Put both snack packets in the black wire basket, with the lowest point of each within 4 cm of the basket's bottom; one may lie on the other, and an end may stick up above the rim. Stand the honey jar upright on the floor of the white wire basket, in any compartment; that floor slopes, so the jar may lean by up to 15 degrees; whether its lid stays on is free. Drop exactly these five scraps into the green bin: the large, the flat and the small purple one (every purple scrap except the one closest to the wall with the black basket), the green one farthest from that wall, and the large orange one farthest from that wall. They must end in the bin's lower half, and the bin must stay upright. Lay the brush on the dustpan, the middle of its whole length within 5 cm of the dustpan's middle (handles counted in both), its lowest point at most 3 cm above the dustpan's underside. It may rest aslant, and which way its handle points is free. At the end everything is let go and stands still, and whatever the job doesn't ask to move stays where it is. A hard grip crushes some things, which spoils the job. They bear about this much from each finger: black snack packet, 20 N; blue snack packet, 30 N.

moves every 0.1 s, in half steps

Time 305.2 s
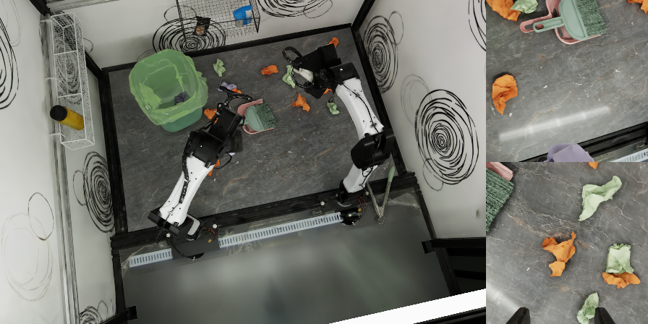C576 R564789395480593531559486580043 L492760334520591535597477503021

L389446621526468501490
L385452622530468504490
L385454626532470504490
L382462632534472504490
L378462643539472507490
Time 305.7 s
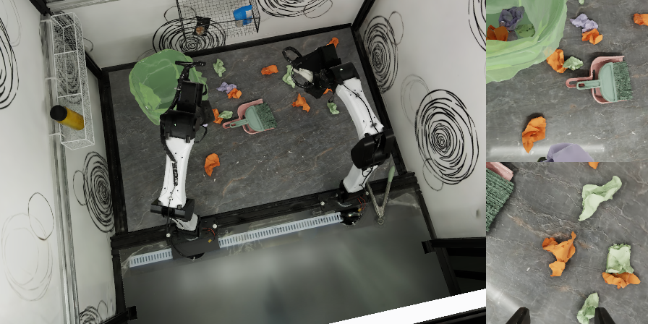C576 R564789395480593531559486580043 L467756357508588547593477528021

L380474646539476509490
L380480648539478509490
L377484639537480511490
L374482631537482513490
L387476608534486515490
